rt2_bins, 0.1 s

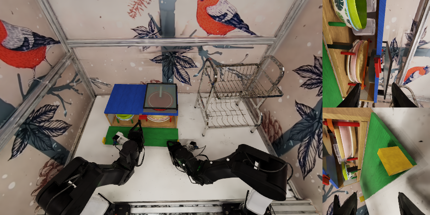R 290 16 58, 77 44 -46, -40 -23 -89, 57. L 353 177 158, 99 -8 -10, 11 3 99, 46. Camera -48 61 797, 64 0 -77, -1 -100 -1

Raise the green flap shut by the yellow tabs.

0 128 128 128 128 128 129 91 128 128 128 128 129 128 124
